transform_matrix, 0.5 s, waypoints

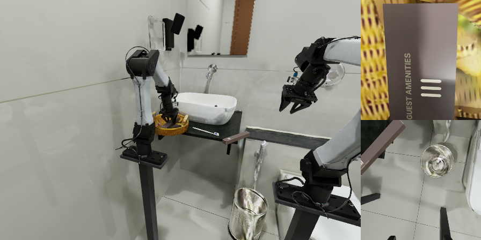R 228 -230 225, 37 22 -90, 17 -97 -17, 39. L 321 331 41, 25 -3 -97, -1 -100 3, 40. Camera -502 -73 429, 86 36 -38, 39 -92 0
right matrix: 0.913 0.172 0.370 0.228 0.092 -0.971 0.222 -0.230 0.397 -0.169 -0.902 0.225; gripper: 0.039
left matrix: 0.969 -0.012 0.248 0.321 -0.004 -0.999 -0.032 0.331 0.248 0.030 -0.968 0.041; gripper: 0.040

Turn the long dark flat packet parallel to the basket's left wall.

right matrix: 0.913 0.172 0.370 0.228 0.093 -0.970 0.223 -0.230 0.397 -0.169 -0.902 0.225; gripper: 0.040
left matrix: 0.963 -0.018 0.270 0.326 -0.010 -0.999 -0.033 0.332 0.271 0.029 -0.962 0.043; gripper: 0.038
